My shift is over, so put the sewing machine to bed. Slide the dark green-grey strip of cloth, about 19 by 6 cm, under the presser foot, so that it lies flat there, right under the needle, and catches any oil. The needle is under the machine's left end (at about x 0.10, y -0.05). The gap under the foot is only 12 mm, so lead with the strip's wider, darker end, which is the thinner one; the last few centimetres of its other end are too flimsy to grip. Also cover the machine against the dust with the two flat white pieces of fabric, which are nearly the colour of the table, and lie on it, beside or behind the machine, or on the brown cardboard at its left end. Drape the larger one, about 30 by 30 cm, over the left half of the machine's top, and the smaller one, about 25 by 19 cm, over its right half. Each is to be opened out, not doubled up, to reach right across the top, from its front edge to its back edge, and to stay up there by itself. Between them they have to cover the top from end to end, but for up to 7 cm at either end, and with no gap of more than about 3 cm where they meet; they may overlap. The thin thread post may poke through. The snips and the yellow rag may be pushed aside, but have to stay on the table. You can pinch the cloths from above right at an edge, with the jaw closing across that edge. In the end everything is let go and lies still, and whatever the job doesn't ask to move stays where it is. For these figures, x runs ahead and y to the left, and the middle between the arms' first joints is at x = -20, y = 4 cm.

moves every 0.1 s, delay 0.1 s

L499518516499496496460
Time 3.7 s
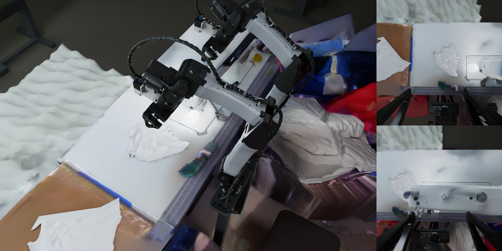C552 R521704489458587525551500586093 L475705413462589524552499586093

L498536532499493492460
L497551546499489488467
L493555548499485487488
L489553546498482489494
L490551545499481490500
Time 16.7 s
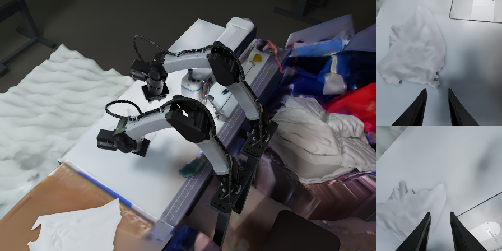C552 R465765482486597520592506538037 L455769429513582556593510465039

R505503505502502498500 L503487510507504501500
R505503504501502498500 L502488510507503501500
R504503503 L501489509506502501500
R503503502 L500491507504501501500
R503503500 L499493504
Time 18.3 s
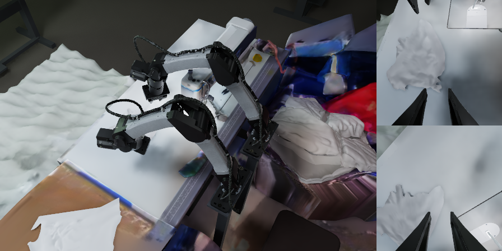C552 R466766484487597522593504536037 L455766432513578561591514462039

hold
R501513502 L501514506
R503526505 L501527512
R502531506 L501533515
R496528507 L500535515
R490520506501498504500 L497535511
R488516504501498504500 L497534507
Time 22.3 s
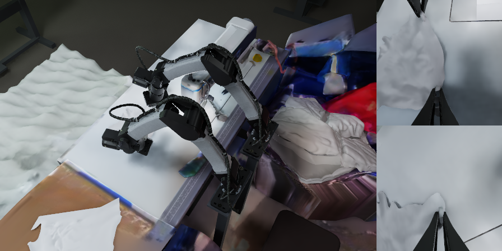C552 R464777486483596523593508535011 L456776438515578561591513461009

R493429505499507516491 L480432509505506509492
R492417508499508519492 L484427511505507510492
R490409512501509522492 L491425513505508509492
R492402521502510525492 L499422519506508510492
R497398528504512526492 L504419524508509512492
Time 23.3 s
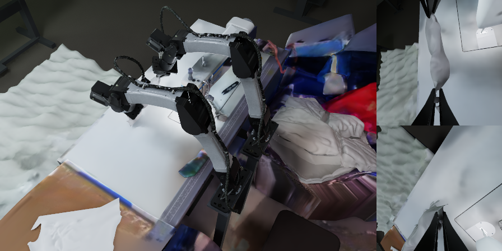C552 R472742501463589527593534514010 L450738457509576564577536447009

R528433556508507521492 L534447556512504509492
R530442557509504519492 L534455557512502509492
R530448557510502518492 L534461557512501508492
R529449557511501519492 L533463556512501508492
R528447557513500519492 L531461557512501509492
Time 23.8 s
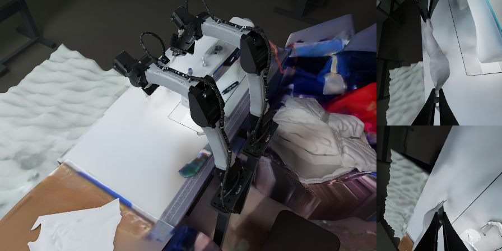C552 R491734526458585531590544499010 L468730483512573568569543442009

R527447558514500518492 L530460558513501509492
R526446559515500517492 L530460558513501509492
R524446562515500517492 L528460560514501509492
R524448564515499516492 L526461562514501508492
R527450562515499515492 L527465562513501507492
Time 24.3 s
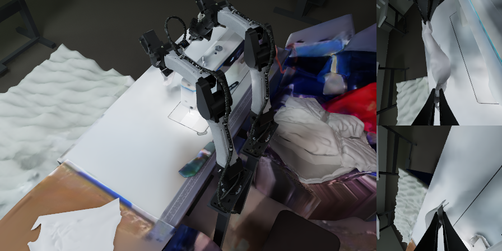C552 R508730548453580537585553493010 L484725506512568572562551441009

R530450559515500514492 L529466561512501506492
R532445555516501517492 L533461556514500508492
R533440553517501520492 L537455552516498510492
R535436550518502523492 L540449548518497512492
R536431550520502524492 L540444548519497512492
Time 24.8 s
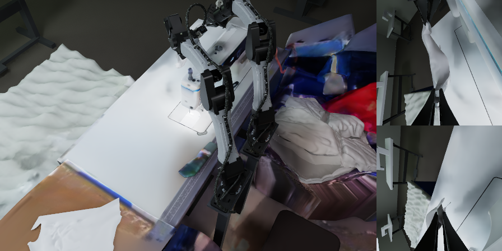C552 R524727567447573543577562488010 L500723525510565575557559442009

R536427550521503525492 L540442547520497513492
R536424549522503526492 L539442545520497513492
R536428537522500521492 L542449532515495508492
R538432525521498516492 L545454521511493504492
R535441506519494506492 L543463501504491496492
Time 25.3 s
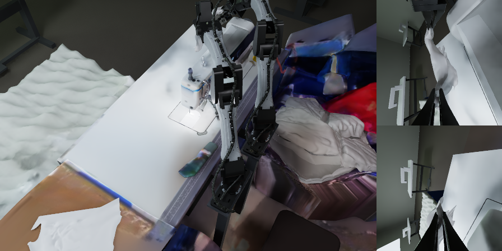C552 R544719585438557554560579486010 L521713543503555583547573450009

R531448493518490499492 L541471486498489490492
R526459481516488493492 L536481474494489486492
R524469475514487490492 L535487469492488484492
R522478475513486486492 L532488468492489483492
R520477475513485484492 L530484467494489481492
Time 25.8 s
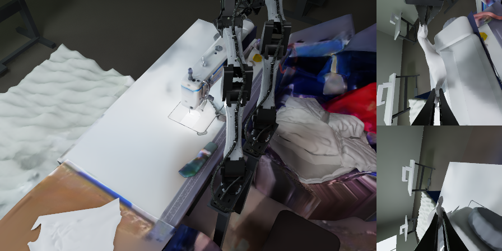C552 R560716582437557553564577493010 L540715540501564576559561448009

R518477478515485482492 L530479467496491480492
R517485477513485480492 L533478468496492479492
R519493478511487479492 L535480469496493479492
R521494478510487478492 L538484470496494478492
R522493479511488478492 L540487470496494477492
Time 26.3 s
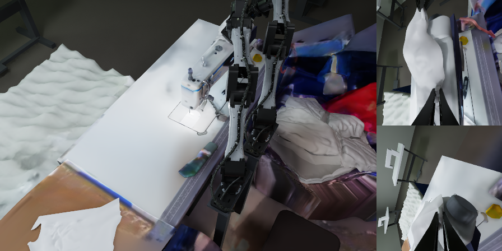C552 R568720575442567546578562508010 L550721530505575566576540449009

R527497477509489476492 L542489469495495476492
R525496480507493479492 L532484478498497481492
R522496486505497483492 L521477485501499486492
R516497491503499488492 L512468491505501490492
R513497494502501490492 L508466493507502493492
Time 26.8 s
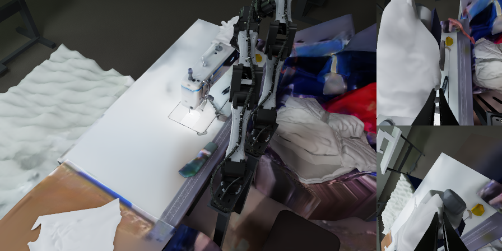C552 R572719570445571545583550522010 L560728523513580558586521453009

R513497494502501491492 L508466494508502494492
R513497494502502491492 L507465495508503495492
R514496494502502491492 L506467496508502496492
R514496495501502491492 L504474498506502497492
R513496495501502491492 L502484500504501499492
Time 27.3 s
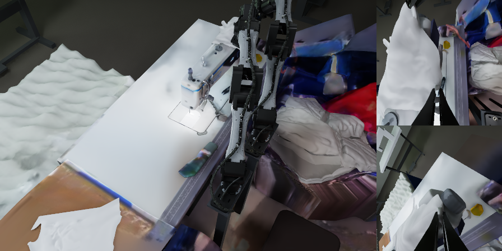C552 R572720570446571545584549524010 L562722522517578561586518452009

R513496496501502491492 L501494501
R512496497502502492492 L500499502
R512495497502502492492 L500499502
R512496497502502493492 L500500502
R512496497502502493492 L500501502
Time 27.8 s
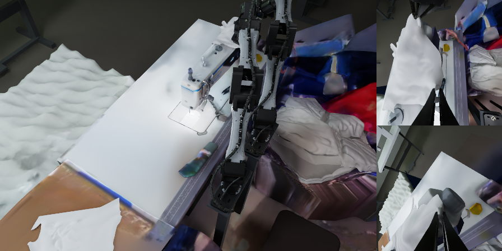C552 R572720570447572545584548523010 L562719521518576562586518452009

R512495497502502493492 L500503502
R512495497502502493492 L500503502
R512495497502502493492 L500503502
R512495497502502493492 L500504501
R511495497502502493492 L500505501
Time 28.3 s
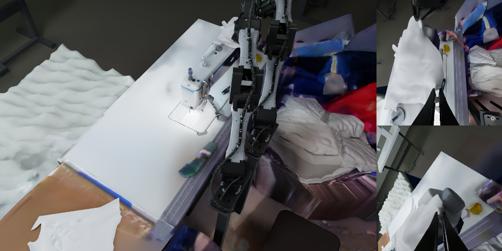C552 R572720570447572545585548523009 L562718521518576563586519452009

R511495497502502493492 L500505501
R512495497502502493492 L500504501
R511495497502502493492 L500504501
R511495497502502493492 L500504501
R511495497502502493492 L500504501
R511495497502502493492 L500504501
R511495497502502493534 L500504501500500500540
R511495497502502493534 L499504501500500500540
R509493497502501495525 L499504501499500500529
R502485501506500498500 L499503500
R499483503507499500500 L499502500
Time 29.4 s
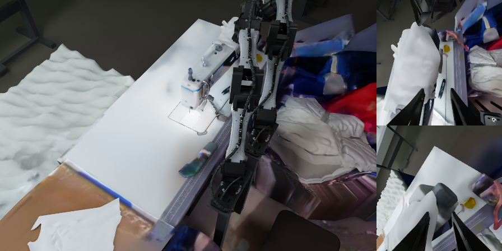C552 R576723568453578542588543519042 L562719522519575563586519452048

R497482503507499501500
R497483503506499501500 L499498499
R497483502506499501500 L499498499
R497484501505499501500 L499498499
R503475494504499501500 L495486487
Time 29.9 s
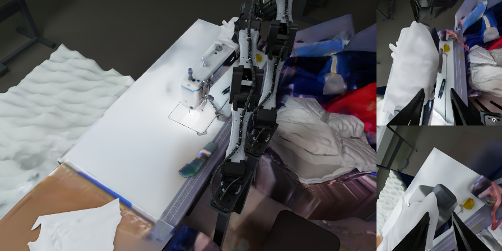C552 R576722568454577544589542520042 L562719522518576562586518452048

R509468488503499501500 L492474474
R509466475505498496500 L486472453499499501500
R505474463505497491500 L483469435499498503500
R495484452506496483500 L477473423498497504500
R492480451513496476500 L473480424498496505500
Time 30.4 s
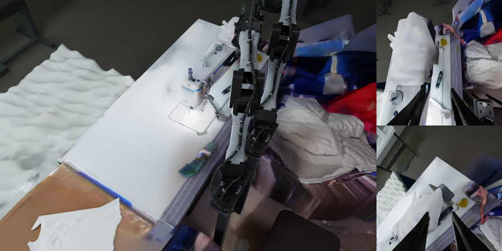C552 R580708561458574552591534525042 L560716509518579559586517451048

R485480455517492474500 L470494426496496506500
R478481461517488475500 L469505427494496507500
R473488467513484478500 L468512427491498508500
R468497469508482481500 L467514427489500509500
R464503468504481482500 L466517428487501510500
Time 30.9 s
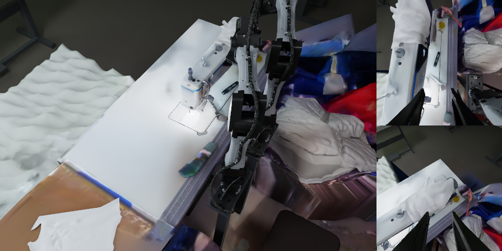C552 R570694539469571564591502542042 L550714481511583554586519453048

R461504465503481483500 L466521427485502511500
R460503462502481483500 L467525426484503511500
R461504459501482483500 L468526424484504511500
R462509458499482485500 L468528424484505511500
R462514458497482486500 L469528425484505511500
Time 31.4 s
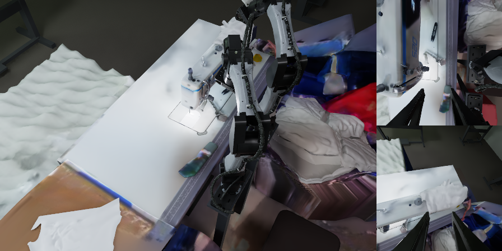C552 R551687523463569563573479565042 L537721456502592540583521449048

R463521458493481489500 L470534429483506509500
R462525458490481491500 L471538433482506507500
R461529458488481492500 L473545440481507503500
R460530456487480492500 L475548446481508501500
R459529456488480493500 L479552454481510499500
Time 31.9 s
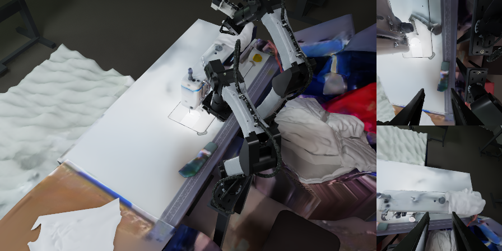C552 R533689505452573549548475584042 L524735432495598521581516444048

R460527456488481493500 L483554460482511498500
R459527456488482494500 L488553473487510498500
R459526456488482494500 L491551484491507499500
R472525472489489494500 L494549494495505499500
R485522488491496494500 L495549499497503500500
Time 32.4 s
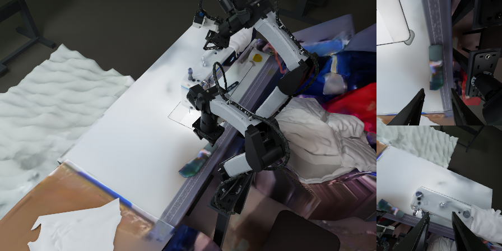C552 R515693484441577525515481597042 L518758420500600500577500436048

R494520499492501494500 L496534500
R496519501493502494500 L497518500
R496518501493502494500 L497505500
R496518501494502494500 L500503497
R497516501495502495500 L502503494
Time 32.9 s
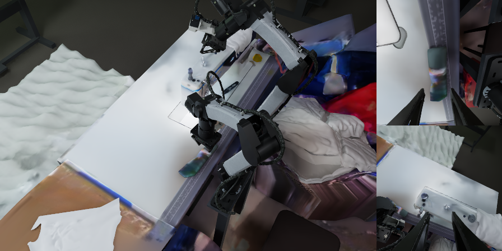C552 R514694484442579523515483597042 L516766422499600501576501435048

R499510499497501497500 L503503492
R500503499 L503503492
L503501493
L502500496
L501499497
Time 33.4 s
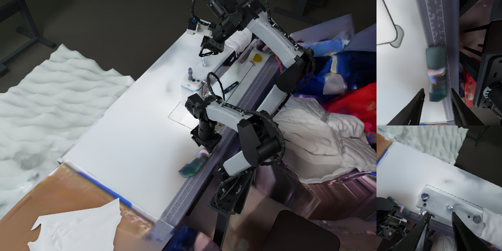C552 R513698484445581520516487598042 L516766421499600500576501435048

L501500497
L501500497
L501500498
hold
hold
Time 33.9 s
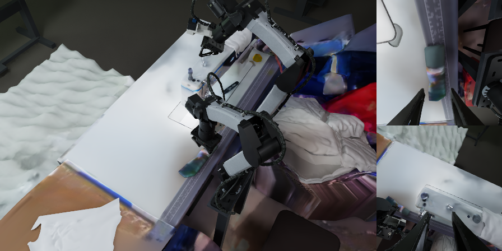C552 R514698484446581520516487598042 L517766420499600499576500435048

hold
hold
L503511504500501500500
L506521509500503500500
L506527512
L504527515501502501500
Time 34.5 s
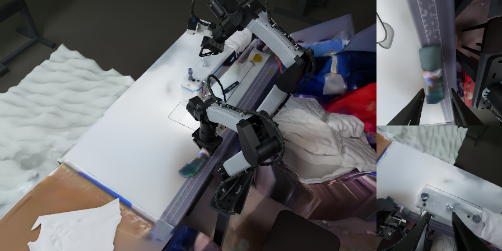C552 R514698484446581520516487598042 L518770419501600497574497433048

L499522515503500502500
L497518514504499502500
L496516512504498502500
L496515510503499502500
L497511509503499501500
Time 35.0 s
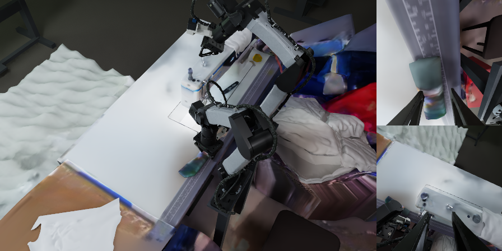C552 R514698484446581520516487598042 L520778421501600497573497432048

L498506508503499501500
L498505508
L499505507
L500504505
L500504505
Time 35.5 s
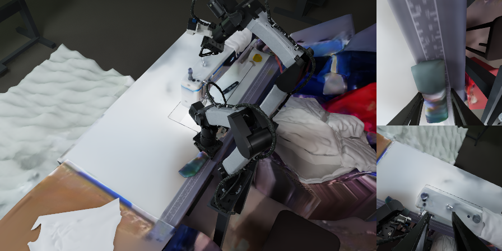C552 R514698484446581520516487598042 L519779422500600498573499432048

L500504504
L500504504
L500504504
L500504504
L501504503500499500460
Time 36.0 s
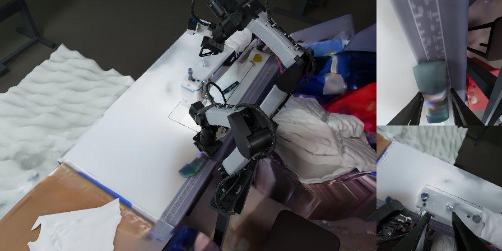C552 R514698484446581520516487598042 L519779422499600499573500432048

L501504503500499500460
L501504502500499500471
L501504502500500499476
L501504502500500499476
L501504502500500499476
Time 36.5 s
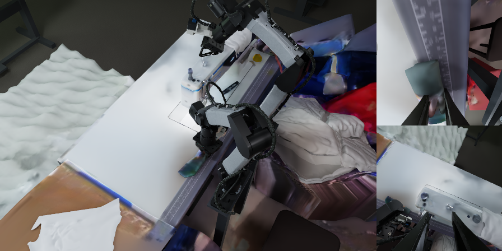C552 R513698484446581520516487598042 L519779422499600499574500432025

L501504502
L501504501
L501504501
L501504501
L501504502
L501504502
L501504502
L501504501
L495485497
L488466492500500500490
L482448490500499500490
L479436491501499501490
L478433490503485502490
L479433487505471502490
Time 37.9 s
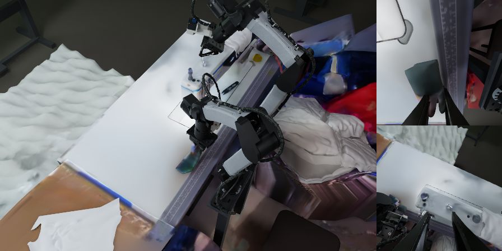C552 R513698484446581520516486598042 L511765422496600502577504437025

L478435489507459503490
L476437495509451503490
L481451500509447500490
L485465503508444497490
L489478506507442493490
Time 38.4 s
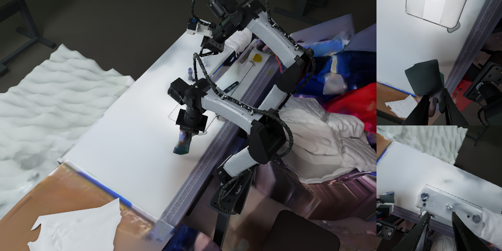C552 R513698484446581520516486598042 L500741422487599510599514490025

L488483509507440492490
L486484513509439494490
L486485515509438495490
L486487516510438495490
L486488518510438495490
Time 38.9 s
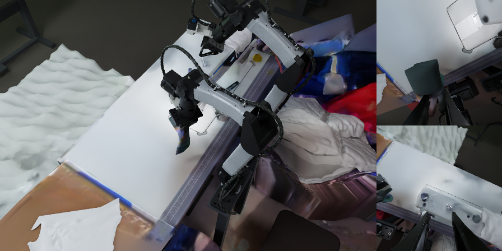C552 R513698484446581520516486598042 L496738426490599508586505551025

L487490519509438496490
L487492521509438496490
L488494522507438496490
L488496523506438495490
L488498524505438495490
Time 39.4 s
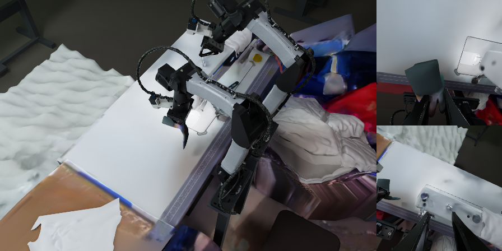C552 R513698484446581520516486598042 L492737432492599508530495595025

L489500523504438495490
L491502520503438495490
L491503518503438495490
L490512515501439495490
L488520514499441494490
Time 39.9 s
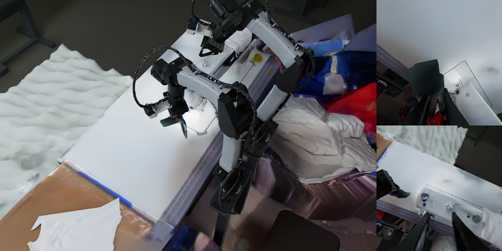C552 R513698484446581520516486598042 L488741440496600505458494591025

L483530503498451495490
L477536492498460496490
L473536477500474499490
L470536465500484500490
L469535463501493502490
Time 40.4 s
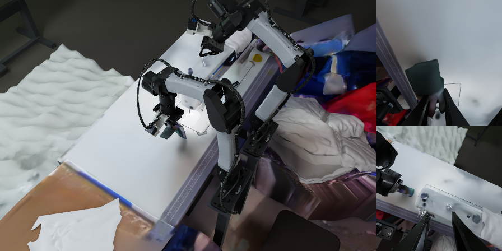C552 R513698484445581520516486598042 L481756435503600499417503556025

L467533465502499503490
L469531470502503503490
L471529474501504503490
L475528477501505503490
L476527477501505502490
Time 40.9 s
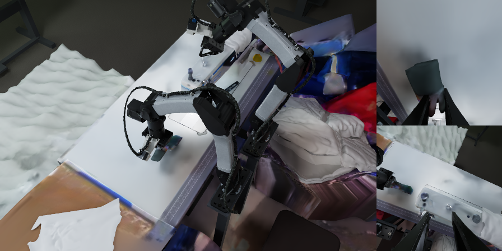C552 R513698484445581520516486598042 L472768422503600500414502552025

L477527476500505502490
L477527475500504502490
L483519484500504502490
L489510492500504502490
L493502498500504502490
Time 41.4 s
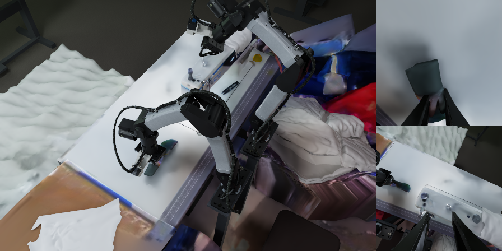C552 R513698484445581520516486598042 L465778413502600501415501553025

L496500499500503501490
L498500499
hold
hold
hold
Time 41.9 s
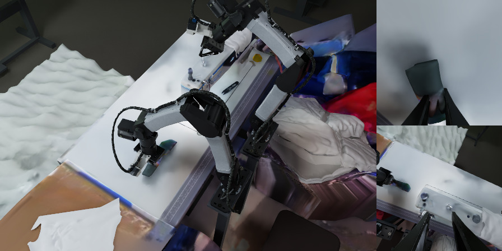C552 R513698484445581520516486598042 L464778413501600501416500555025

hold
hold
hold
hold
hold
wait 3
